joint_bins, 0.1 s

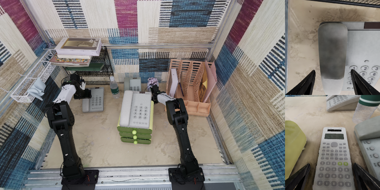R joints 16 143 107 -29 -56 -60, 478 -28 24, 0 86 -51, 100 -1 -2, 94. L joints 9 132 117 -52 2 4, 535 387 81, 38 3 -93, 8 -100 1, 76. Camera -133 -53 896, 64 -1 -77, -2 -100 -1

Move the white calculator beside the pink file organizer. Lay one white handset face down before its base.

128 128 129 126 128 127 255 128 128 128 128 128 128 205
